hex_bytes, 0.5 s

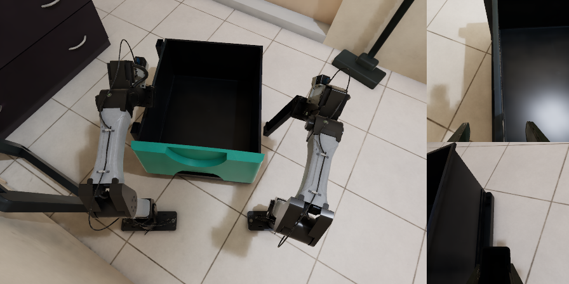R 286 718 519, -11 59 80, 94 32 -10, 22. L -229 704 550, 8 73 67, 99 2 -14, 53. Camera 994, 0 89 46, 100 0 0

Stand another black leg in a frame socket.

B407F5CCC80788C82AFFF7A960641B85B8EB7B5559
